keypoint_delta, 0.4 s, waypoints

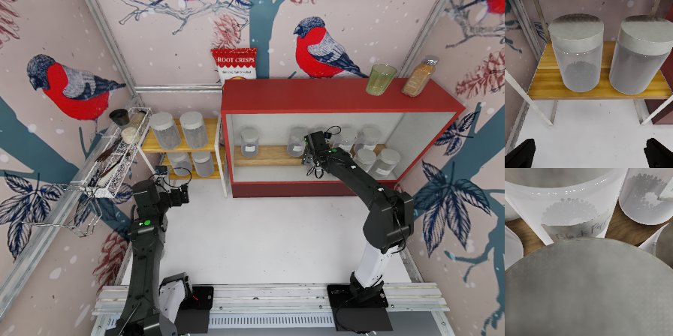R 286 663 604, 28 70 66, 92 -1 -39, 80. L -292 626 443, -1 44 90, 100 0 1, 92. Camera 883, 0 76 65, 100 0 0

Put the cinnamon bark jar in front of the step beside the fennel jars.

R499518503501506491491505500
